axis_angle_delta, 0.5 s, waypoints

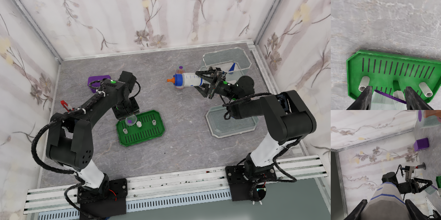R 360 -122 222, 46 88 10, -18 21 -96, 53. L 300 178 82, 8 -2 -100, 35 -94 4, 45. Camera -108 42 872, 46 -3 -89, -11 -99 -2

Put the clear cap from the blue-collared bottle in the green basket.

right gripper: 4.1
left position: -0.6 0.6 -0.2; rotation: 0.85 0.46 0.23 2.3; gripper: 3.5
